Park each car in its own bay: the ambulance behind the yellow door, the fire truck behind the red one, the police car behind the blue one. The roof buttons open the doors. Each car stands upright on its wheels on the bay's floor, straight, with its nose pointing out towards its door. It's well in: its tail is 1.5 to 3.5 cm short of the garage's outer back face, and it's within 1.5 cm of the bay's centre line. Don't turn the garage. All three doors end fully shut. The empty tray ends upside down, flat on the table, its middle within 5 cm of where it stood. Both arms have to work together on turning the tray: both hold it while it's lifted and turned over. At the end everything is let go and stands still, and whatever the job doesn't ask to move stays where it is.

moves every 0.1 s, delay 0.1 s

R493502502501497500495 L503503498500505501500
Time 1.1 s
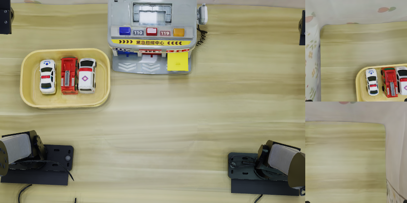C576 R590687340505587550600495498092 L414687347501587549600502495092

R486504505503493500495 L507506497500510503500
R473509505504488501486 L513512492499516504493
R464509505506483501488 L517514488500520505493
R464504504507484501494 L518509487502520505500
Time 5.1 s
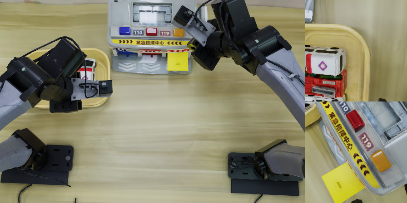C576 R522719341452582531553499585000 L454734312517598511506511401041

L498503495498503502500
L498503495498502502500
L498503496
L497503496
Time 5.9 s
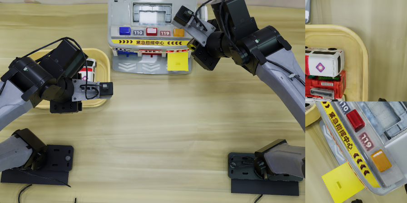C576 R522719341452582531553499585000 L454734311516598510503510401041

hold
hold
hold
hold
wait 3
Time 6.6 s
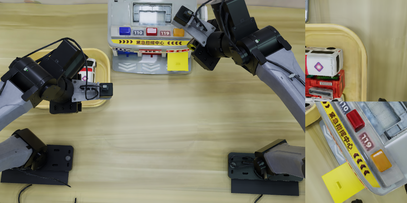C576 R522719341452582531553499585000 L453734311516598510503509400041

hold
L502506503502500498500
L504512505503500497500
L504523504503500497500
L506524506504500496500
L507523507505500496500
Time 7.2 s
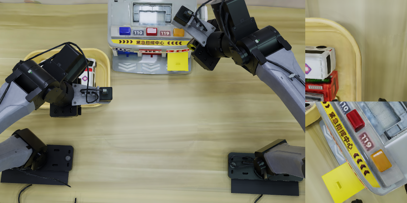C576 R522719341452582531553499585000 L452741309513599507503506400041

L509513509506500495500
L509510510506499495500
L508508510505499495500
L507509508505499496500
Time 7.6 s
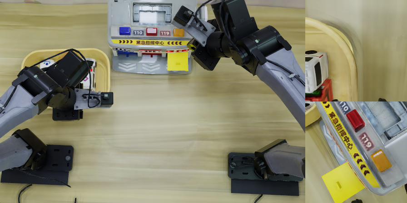C576 R522719341452582531553499585000 L452747308513599507502507400041

L506508508504499496500
L506507508504499496500
L506504508504499496500
L506504507503499497500
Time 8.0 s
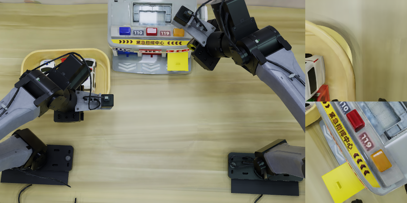C576 R522719341452582531553499585000 L451751308514599507502507400041

L505505506503499497500
L504506505502499498500
L504504505502499498500
L505501506502498497500
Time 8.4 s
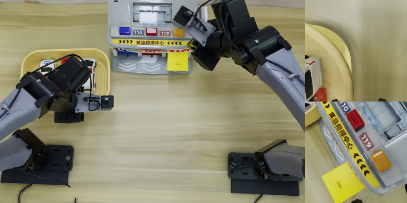C576 R522719341452582531553499585000 L451753308514599508502507400041

L505500506502498497500
L505500506502499498500
L505500505502499498500
L505500505502498498500
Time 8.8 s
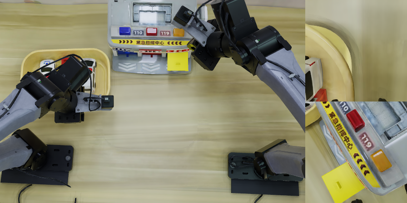C576 R522719341452582531553499585000 L452753308514599508502508400041

L504500505502498498500
L502500503
L501500502
hold
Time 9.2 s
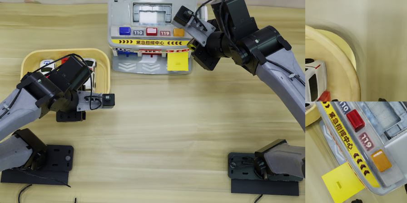C576 R522719341452582531553499585000 L453753309516598510503509400041

hold
hold
hold
L500500500500500500460
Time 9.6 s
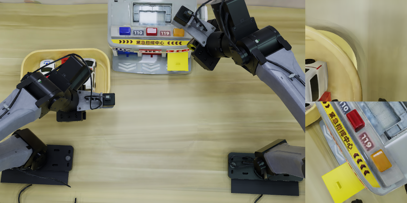C576 R522719341452582531553499585000 L453753309516598510504510401041

L500500500500500500460
L500500500500500500483
L500500498
L499500498
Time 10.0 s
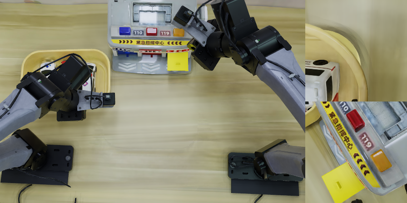C576 R522719341452582531553499585000 L453753310516598511504510401003

L499500498
L500501491498497500498
L500501485498493501498
L506500472499492500498
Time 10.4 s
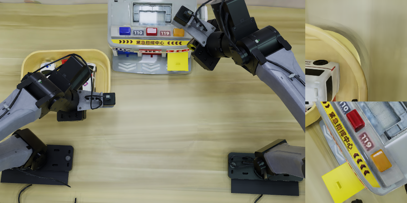C576 R522719341452582531553499585000 L453753310516598511504511401003

L510499462499491500498
L506500468498492500498
L513499477498492499498
L522499483499493498498
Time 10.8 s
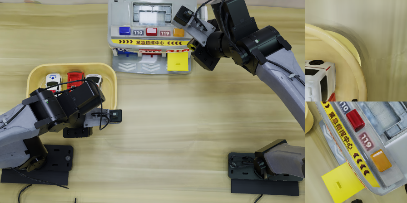C576 R522719341452582531553499585000 L458753300517598512504512401003

L527498483499496498498
L536497485499498497498
L543497488498499497498
L540496490498500496498
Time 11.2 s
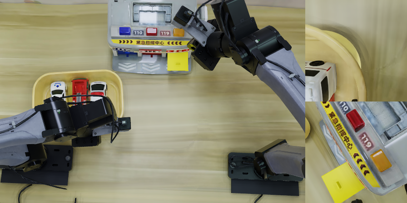C576 R522719341452582531553499585000 L464753294515598513505512401003

L544497490498501496498
L547499487498502496498
L542498488498502496498
L546497487498502495498
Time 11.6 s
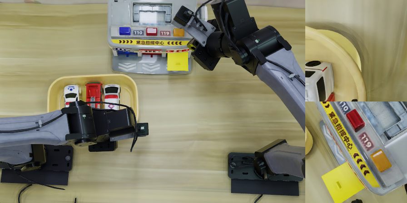C576 R522719341452582531553499585000 L474753291512598513503513401003

L546499485497501495498
L541499487497501495498
L542499482497501495498
L543499476497501495498
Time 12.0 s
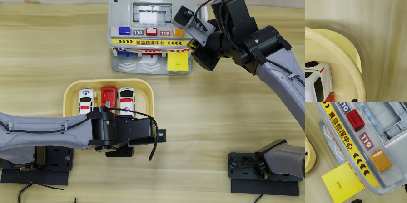C576 R522719341452582531553499585000 L483753288512598513502513401003

L541499477497501495498
R493501504499499498500 L538499471497500495498
R486502508499497496500 L535499467497499496498
R486500509499497497500 L531500469497499496498
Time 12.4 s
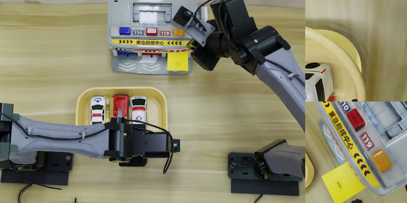C576 R521721341453583529552499585000 L492753282513598513500513401003

R478494516500495497500 L525500469497499497498
R471491520500494496500 L520500470497498497498
R462492524499491495500 L519500466497499498498
R473495516499493496500 L516500472497499498498
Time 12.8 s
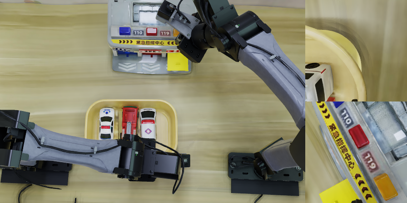C576 R512722346455586525547499588000 L498753273514598513499513401003

R476497514499493495500 L514500471497499498498
R475498515499493495500 L513500469497498499498
R467497520499492496500 L513500464497499499498
R475500515499493496500 L511500470497499499498
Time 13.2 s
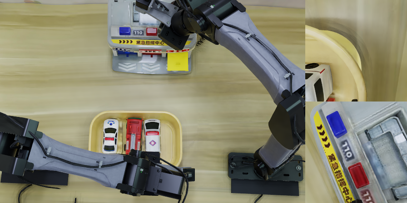C576 R502722352456588520541499591000 L501753265515598513499513401003

R489504506499496497500 L510500473497499500498
R499505500500498498500 L510500474497498500498
R501504500 L510500472
R500506500 L508500474
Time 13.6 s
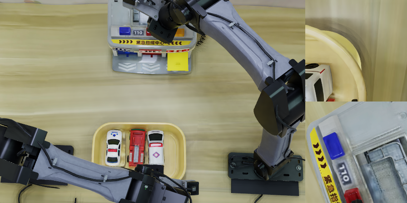C576 R498724355458589518537499593000 L503753257516598512499513401003

R500507500 L508500478
R499505501 L507500483
R498503502 L507500484498500500498
R498502502 L507500484
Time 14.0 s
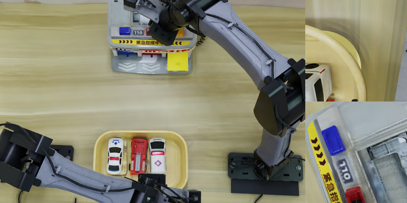C576 R498726354459590517537500593000 L504753253516598512499513401003

R498503502 L507500483
R499504501501498500500 L507500483
R499503501 L506500484
R500503500 L506500487
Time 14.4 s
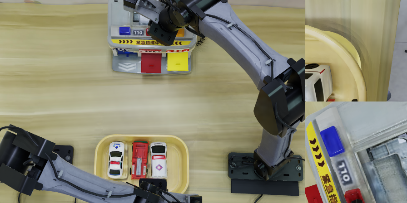C576 R498727355458589517537499593000 L504753250516598512499513401003

R500503500 L505500490
R500503500 L505500491
R500503500 L505500492
R500503500 L505500492
R500503500 L505500492
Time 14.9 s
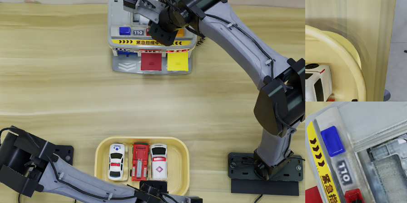C576 R498727355458589517536499593000 L505753249516598512499513401003

R500503500 L504500492
R500503500 L502500494
R500503500 L501500496
R500503500 L500500497
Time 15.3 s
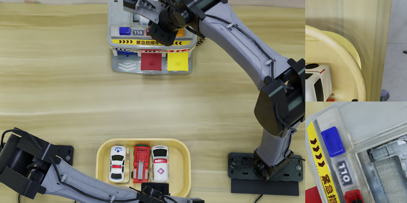C576 R498727355458589518536498593000 L505753248516598512499512401003

R500503500 L500500497
R500503500 L500500497
R500503500 L500500497
R501503500 L500500497
R500503500 L499501498
R500503500 L499501498
R500503500
R500503500
R500503500
R500503500
R500503500
R500502500 L499501499499501500537
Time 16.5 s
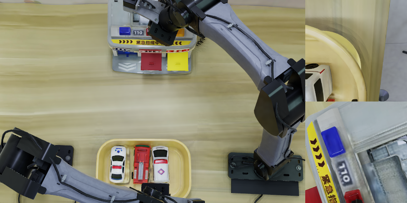C576 R498727355458589518536498593000 L506753247516598512499512401003

R500502500 L499501499499501500537
R500502500 L501500504502500499523
R500502500 L502499511505500498500
R500502500 L502499512506499498500
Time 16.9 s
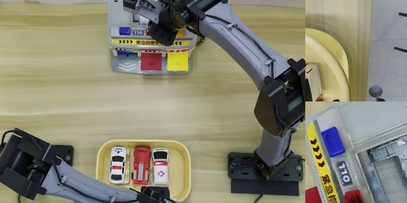C576 R498727355458589518536498593000 L505753244514599505498505400039

R500502500 L502499512506499498500
R502495498498501499500 L497491513506500500500
R504488495497501498500 L491483513506500503500
R516483490498499498500 L493468509504505503500
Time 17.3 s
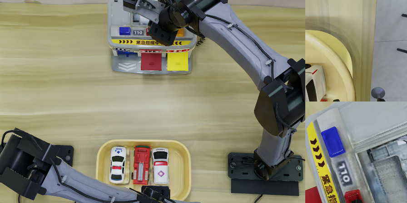C576 R498727355458589517536498593000 L505753245515599508498508400039

R528479484 L496454506502510501500
R531477482500498499500 L501452504501511499500
R542478477 L497460507500514499500
R547477476500499499500 L493470509501516500500
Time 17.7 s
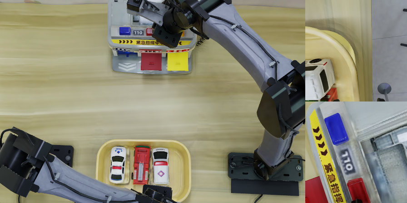C576 R502727352460591515534500594000 L505745245514599508489510401039

R546475476 L492476511500518501500
R544471476504498502500 L492479509499519501500
R542471475504497503500 L493481509499519501500
R542472475504497503500 L492482508498520501500
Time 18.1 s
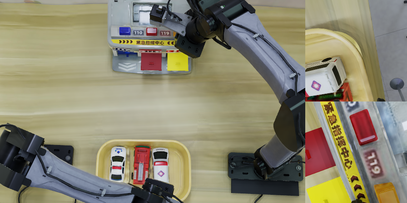C576 R517728346465593512535501594000 L504742248515599508472512405039

R529474481503497503500 L492484505498514501500
R529476480503496503514 L490486505498514501500
R531478477503495503506 L489488506498515502500
R539480474503496503500 L488489508498517502500
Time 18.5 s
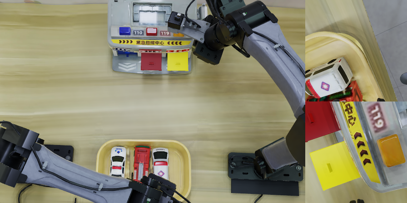C576 R527728341465593512534501594006 L504740250515599506458512410039

R541479472504494503500 L486490509498518503500
R540480472504492503506 L485491509498518503500
R538483471503491503506 L485491507498518503500
R538486470503489503516 L485491507498519504500
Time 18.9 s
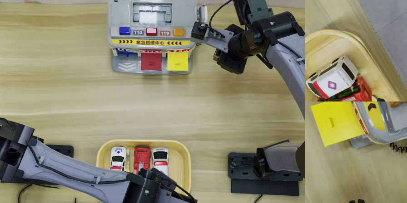C576 R541728335466593511532500595005 L503739252514599504443512419039

R537489469503487503513 L485491507498519504500
R536490469503486503507 L485491508498519504500
R535491469503485503516 L484491508498519503500
R534492468504484502516 L484491507498519503500
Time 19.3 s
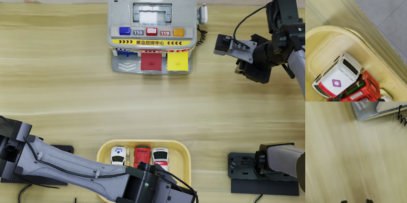C576 R555730329466594508525501597023 L501739255512599503429511430039

R533493468504484502508 L484491507497519504500
R532493468503484502515 L484491507497519504500
R531493469503484502515 L484491507497519504500
R527494470503485502508 L484491505497518503500
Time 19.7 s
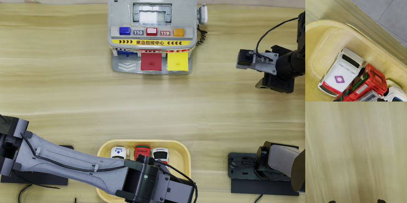C576 R568733323466594505516500599045 L500739258510599501418509444039

R516492475502488502500 L484492503497513503500
R511491477501490502506 L483492505498516504500
R511491479500492501506 L483492507498519504500
R509491481499495501500 L483492506497516504500
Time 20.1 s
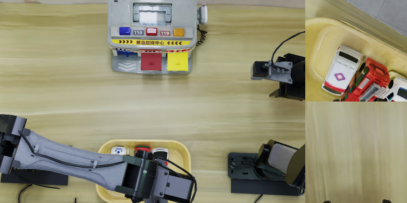C576 R576734319465593504507498600053 L498739259508600501410508458039

R503491483498496501500 L483491507497518504500
R498490485498497501500 L481491507497521505500
R496490485 L480491508497523505500
R497490485 L481491507497522505500
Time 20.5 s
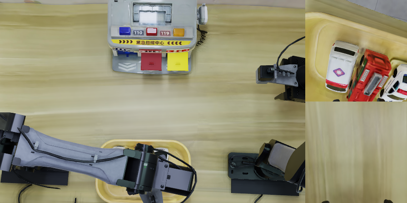C576 R578735318465593504503497600054 L497738263506600500403506475039

R497489486 L482491505497519504500
R497490488 L482491504497517504500
R497490491 L482491505497517504500
R498492494 L483491505497514504500
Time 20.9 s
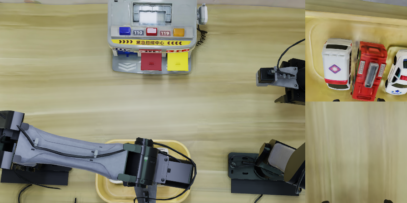C576 R577734315464593502503499600054 L495738265503600500400503494039

R499494498 L484491504497511504500
R501496501 L485491502497507503500
R501497503 L486491501497504503500
R502498504 L486491500496502503500
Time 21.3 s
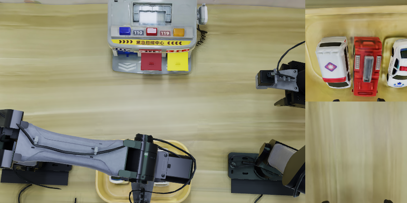C576 R577732314463593501503500600055 L494738267502600500400502504039

R501499503 L487491499496501502500
L487491498496500502500
L487491498497500502500
L487491498497500502500
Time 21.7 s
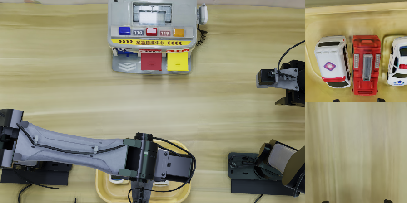C576 R577732314463593501503500600055 L494738268501600500400501506039

L489493498497499502500
L492497499498499502500
L495500499
L497501500
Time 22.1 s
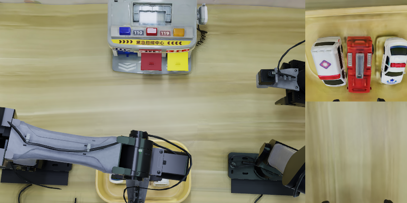C576 R577732314464593502503500600055 L492736267501600498400501506039

hold
hold
hold
hold
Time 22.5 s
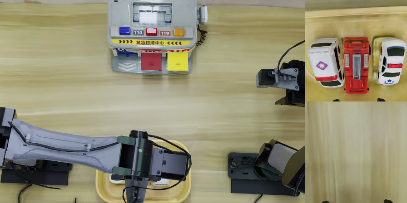C576 R577732314464593502503500600055 L491736267499600497400500506039

L505506502500501498500
L508511504500501497500
L509520504500501497500
L511523502500501496500
L511522500500502496500
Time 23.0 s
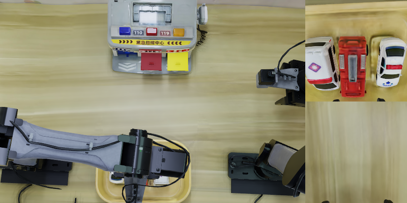C576 R577732314464593502503499600055 L489739268498600497400498505039

L512520500500502496500
L512518500500501496500
L511518500500501497500
L510517499
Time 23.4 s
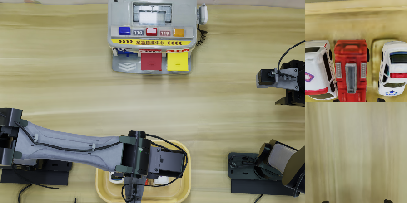C576 R577732314464593502503499600055 L489744269499600497400499506039

L510516499
L510514499
L508515499
L507515500500501500500
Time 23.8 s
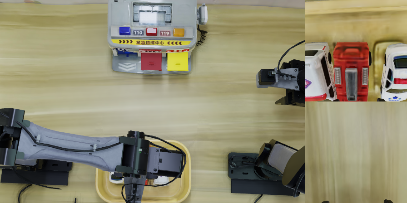C576 R577732314464593502503499600055 L490747269500600497400500506039

L506516500
L507513499
L507511499
L507510499
